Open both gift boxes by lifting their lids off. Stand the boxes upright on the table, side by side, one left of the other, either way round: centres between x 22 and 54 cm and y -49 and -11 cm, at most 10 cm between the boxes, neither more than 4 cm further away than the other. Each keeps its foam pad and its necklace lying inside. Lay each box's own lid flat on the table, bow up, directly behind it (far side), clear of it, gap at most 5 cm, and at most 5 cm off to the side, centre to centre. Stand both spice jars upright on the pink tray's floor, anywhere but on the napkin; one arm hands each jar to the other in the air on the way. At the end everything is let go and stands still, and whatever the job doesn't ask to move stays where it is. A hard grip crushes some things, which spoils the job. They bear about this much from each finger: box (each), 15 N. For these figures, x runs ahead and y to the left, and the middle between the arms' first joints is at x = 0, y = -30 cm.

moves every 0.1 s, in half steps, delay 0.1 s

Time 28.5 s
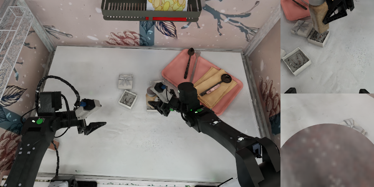C564 R513688339429548552560503580044 L457671308577551538543501410071

R606482639510602501500 L358542466486418507500
R608488642510604501500 L363550451484418505500
R610482644512604501500 L372558437482420503500
R614476642514606501500 L390558430480428501500
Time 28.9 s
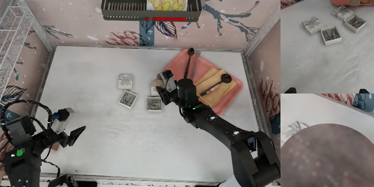C564 R525691357461550577589501545044 L434673302551551569580502439071

R618472638514606501500 L406558427480436501500
R623476630512608499500 L422556428482446499500
R629486619510608499500 L432558428484452497500
R628502605506604498500 L442552429488458497500
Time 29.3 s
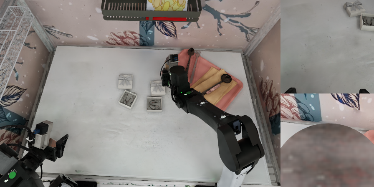C564 R535688377495547588600501506044 L418678293523556580596502472071

R627514591502600496500 L448546433492462494500
R614532566500586494500 L451550437494464494500
R600546543498572492500 L449554441496464494500
R581564514498552492500 L459552454498474496500
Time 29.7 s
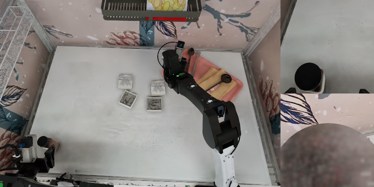C564 R547690394530545584594502465044 L404685282498559581600501502071

R562572499498536492500 L466546468500482496500
R548566491500526492500 L485532483500492498500
R540554494502520494500 L496520492
R536532496504516494500 L504512498
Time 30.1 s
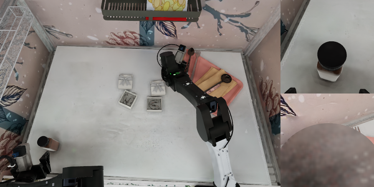C564 R551701396541547578588500453044 L398690277489560579599500514071

R534516496506514494500 L508510500
R532504496506514494500 L510510499
R532500496506514494500 L510510499
R532502496506512492500 L510508499
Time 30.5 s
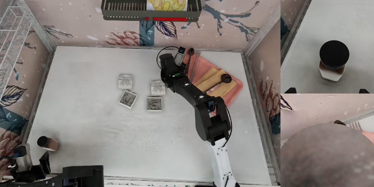C564 R552704395542547577588500452044 L397691277488560579599502514071

R532502496506512492500 L508504502
R530502496504510494500 L506502502
R524500499502508494500 L506502502
R514498499 L504500502
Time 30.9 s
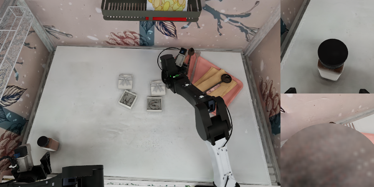C564 R554704395546545576586500448044 L398691277488560579599501514071

L504500500
R496504498
R494506498
R494506498
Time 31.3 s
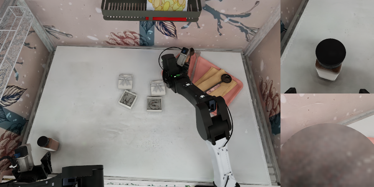C564 R556704395549543576584499446044 L398692277489560579599499514071

R496506498
R498506498
R498504500
hold
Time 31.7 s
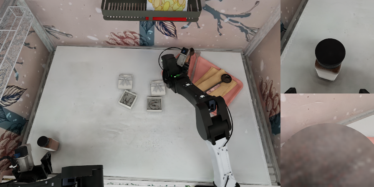C564 R556704395549543576584499446044 L399692277490560579599499514071

hold
hold
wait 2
R498504500 L497518510500508500500
R500508502 L497538520500514500500
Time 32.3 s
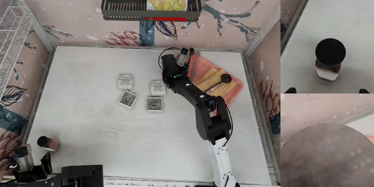C564 R556705395549544576584498446044 L398692277489560579599499514071

R498518502 L494556536500518500500
R498526502 L488560545500516502500
R498526502 L481544551500508506500
R498522502 L473528556500500508500
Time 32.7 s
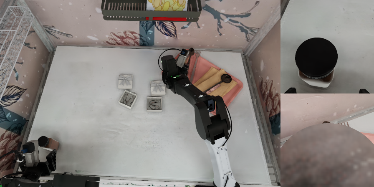C564 R556708395549544575584497447044 L401701284504560580600496499071

R498512502 L469514550500494508500
R496504502 L466508544498488508500
R498500502 L467506526498486506500
R498500502 L471506514496486506500
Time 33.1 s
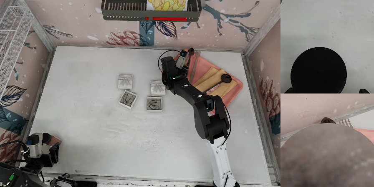C564 R556709395549544575584497447044 L401703290506559581600496496071

R498500502502498502528 L474504503496488506500
R498500502502498502528 L478504501496490506500
R498502500500498502517 L482504499496492506500
R500508496 L484504501496494506500
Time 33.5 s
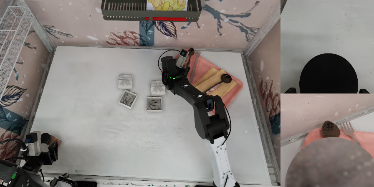C564 R556708396548542577585500447071 L399703291502559581600496500071

R497496490 L490506501498496506466
R493480484 L494506500498498504466
R485454475 L496504500500500502482
R480430465 L496502498498500502490
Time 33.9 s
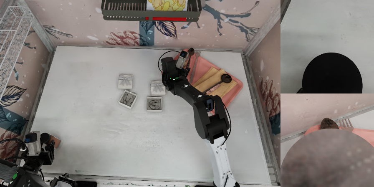C564 R557710395549544575585498447071 L398703291500560580600498502048

R465402450 L496480498498500502490
R453388438506496504500 L496458500498500504490
R448398425506484504500 L504430502498504502490
R449418415504474502500 L510404507502508504490
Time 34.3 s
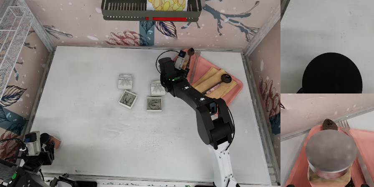C564 R551701388546545577586497450071 L398702291500561579600497503048

R451440413502456502500 L541400516504524504490
R444448421504438504500 L573412520504536500490
R434450427506422506500 L618438528502556496490
R422446432510412507500 L646452532504568496490
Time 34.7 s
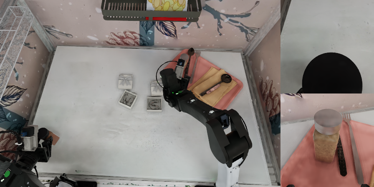C564 R546697369527548583596494472071 L406688294511562578599499487048

R414442433513404509500 L662460537504576498490
R412442431513402509500 L662460539504576500490
R412444427511400509500 L655458544506572500490
R416448424511400509500 L645454554510568499490
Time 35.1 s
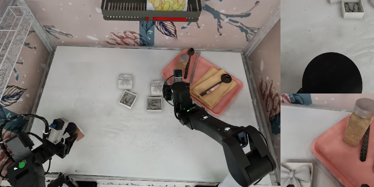C564 R538695357492549587599497510071 L433686298544563564584496446048

R419454416509398510500 L642452562512566499490
R419460408508398508500 L644448570516568499490
R419462400506396508500 L648442576520570497490
R418466392504396506500 L654442576522572495490
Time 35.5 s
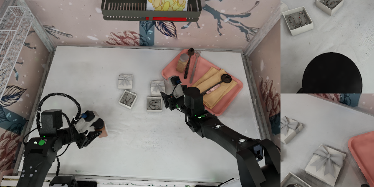C564 R528691345450547573582500557071 L461686303569566531549490413048

R424472384502394506500 L654440570524572491490
R429478378500394504500 L652442562523574489490
R435478379498398504500 L635446547521568487490
R438468385500402506500 L618450532517562485490
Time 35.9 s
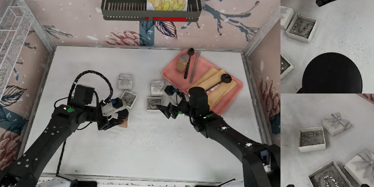C564 R520690332425547546552500585071 L482683313575566511520493402048

R448468397500414508500 L573458510511544485490
R457480404496424506500 L538466496507528486490
R474496425490448505500 L515470487503516488490
R483500445488466505500 L512470491503512488490
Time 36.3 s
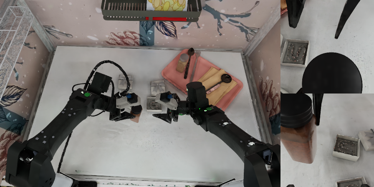C564 R513686321412546515515496599071 L492682316576565498501496400048

R488498459488478505500 L512468495503510486490
R488492471490484507500 L514468497505510486490
R489490477490488507500 L512470499505508488490
R489488481492490506500 L508478502503506490490
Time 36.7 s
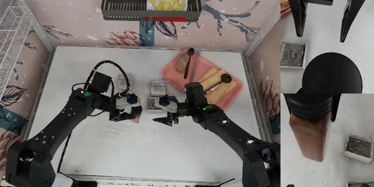C564 R513687318412546509509498600071 L493679316578562496498497400048

R489490485492492504500 L504486502502502494490
R493492490494494504500 L502494500
R498498494
hold
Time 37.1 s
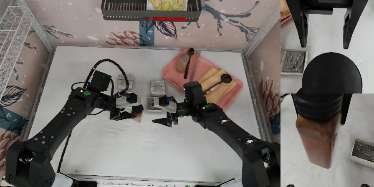C564 R511685316410544505506501600071 L494678316580560496496498400048

hold
hold
hold
R490504495500518496500
R475504489500536496500
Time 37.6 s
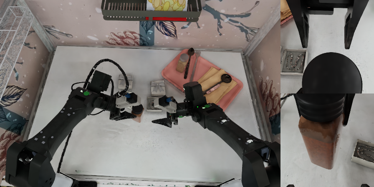C564 R511685316410543504505502600071 L494677316580560496496498400048

R459502486502552494500
R450484501506564494500
R450470533512560497500
R455470553510554501500
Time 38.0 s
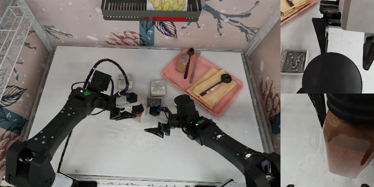C564 R501689308415549517522504597071 L494677316580560496496498400048

R467476560508542504500
R467474556510530505500 L502502496
R475472547510520505500 L506500492
R480466537514514507500 L507498490
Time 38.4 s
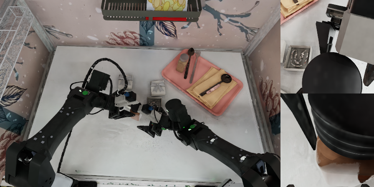C564 R498690312419552527535505594071 L493678317579561499499499400048

R487464527514510507500 L506498492
R495472524510510505500
R497476522510510505500 L496502500
R497476522510510505500 L496502500
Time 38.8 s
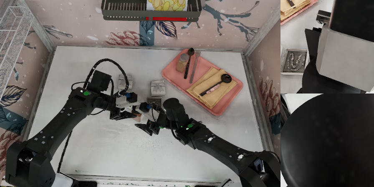C564 R496689313419551529536504593071 L494677316580560496497498400048

R497478518508508506467
R497484512506504504467
R498488506504502502482
R498490502502500502494
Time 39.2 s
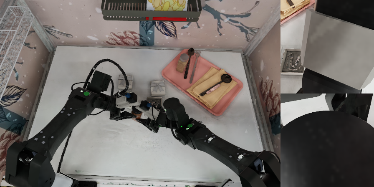C564 R496687315419549533539502592044 L494678316580560496497498400048

R498490502502500502494
R498490502502500502494
R498490502502500502504
R498490502
R498490502
R498492502
R498492502 L498502502500500502524
R498494502 L498502502500500502524
R498494500 L498504502500500502516
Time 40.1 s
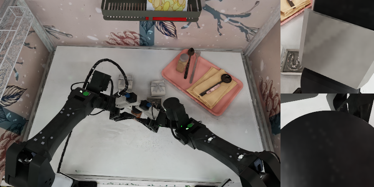C564 R496687316420548534540501592044 L494677316580560496497498400063

L498504502
R514496497 L484490501
R528492498502500500500 L468478502
R549490513502512502500 L444464505500494502500
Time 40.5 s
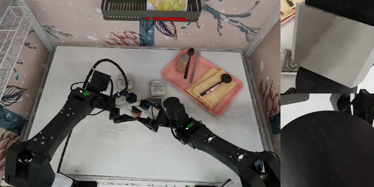C564 R496686316420548535540501591044 L493677316580560496497498400071

R567490522500520502500 L428454506500488500500
R583502548498540500500 L408460501498474500500
R586512567498554498500 L398468498498462500500
R589520589498570498500 L390486496494450500500
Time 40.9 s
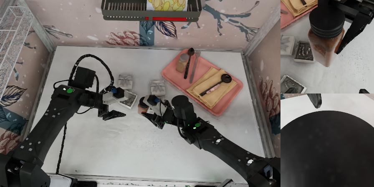C564 R504683321424546545551500586044 L481670318580559506507501400071

R592520603500582500500 L388502498490440501500
R596520617500590502500 L400514505488440503500
R601526623500594502500 L411518513490442503500
R603522629500598500500 L443518517492460504500
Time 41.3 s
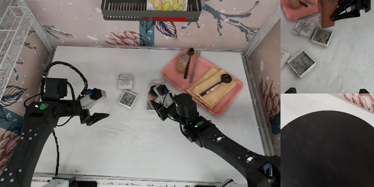C564 R515684335445547569578501562044 L464666316577558528534501406071

R605508633504600500500 L467520516492474504500
R607498630508600502500 L483520515492486504500
R613502624508600500500 L487522513492490504500
R620516616504602498500 L487522511494492506500
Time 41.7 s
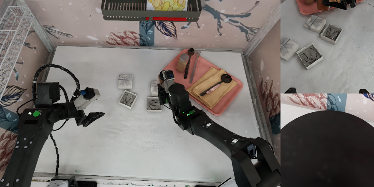C564 R526685354479546586597501523044 L460666317574557535543500410071

R624526609500602496500 L487520511494492506500
R621536596498598494500 L488520509494492504500
R618542580496592492500 L492516506494494502500
R605562554494576492500 L496512504
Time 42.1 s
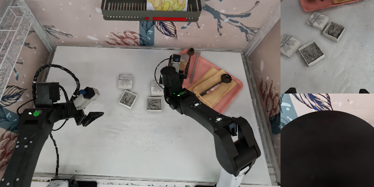C564 R538684375518543589598504479044 L459668318572559537546499411071

R590578533491564490500 L498504504
R571594508489546489500
R554602495489532489500
R543594488489520489500
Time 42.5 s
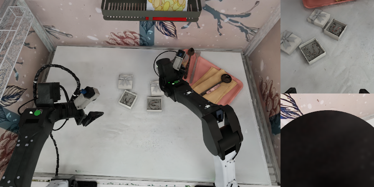C564 R546692383539543581589504454044 L459669318571560537547498412071

R537582488493516490500
R537562488495514490500
R537550488495514490500
R535540488495512488500
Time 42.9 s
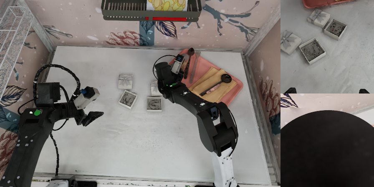C564 R546700383542544579588504452044 L459669318571560537547498412071

R535536488493512488500
R535538486493512488500
R535538486491512488500
R531536486491510490500
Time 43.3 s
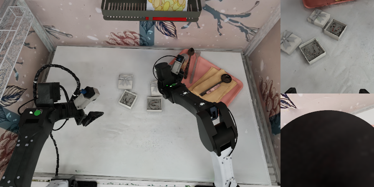C564 R548701382544543578586503450044 L459669318571560537547498412071

R524526491494506492500
R514512493496504496500
R504502496
hold
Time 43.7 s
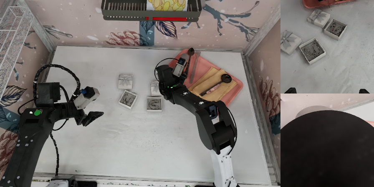C564 R551704381548544576585499447044 L459669318571560537547498412071

R496498500
R496498500
R496498500
R496496500
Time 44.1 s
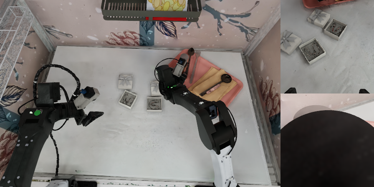C564 R551705381548544575585498447044 L459669318571560537547498412071

R496496502
R498496502
R498494502
R498494504
R498494504
R498494502
R496494502
R496494502
R498494504
R498496502
